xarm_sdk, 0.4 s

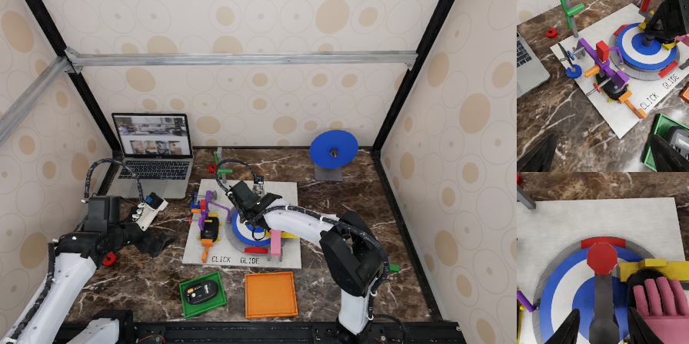R 352 -55 98, 58 -4 -82, -8 -100 -1, 47. L 252 217 174, 53 -49 -70, -67 -74 1, 93. Camera -135 -54 879, 65 0 -76, -1 -100 0
right.set_servo_cartesian([352.5, -55.3, 98.4, -179.6, -35.2, -4.6])
right.set_gripper_position(429)
left.set_servo_cartesian([251.9, 217.0, 173.9, 179.1, -45.9, -41.4])
left.set_gripper_position(850)

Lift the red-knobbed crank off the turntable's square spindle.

right.set_servo_cartesian([351.7, -55.7, 97.2, -180.2, -34.7, -4.2])
right.set_gripper_position(0)
left.set_servo_cartesian([251.8, 214.6, 185.9, 180.3, -47.6, -43.1])
